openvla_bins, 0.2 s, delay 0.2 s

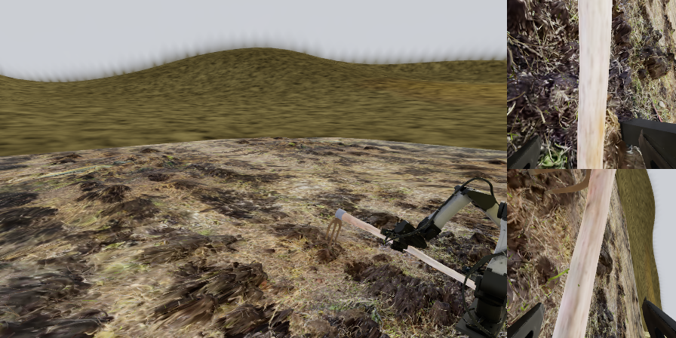R 716 341 1496, -14 7 99, 29 -95 11, 90. L 989 514 1255, 20 44 88, 63 -74 23, 91. Camera 876, 0 -98 -20

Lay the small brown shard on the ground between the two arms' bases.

136 111 119 113 130 124 244 110 124 123 120 128 130 255
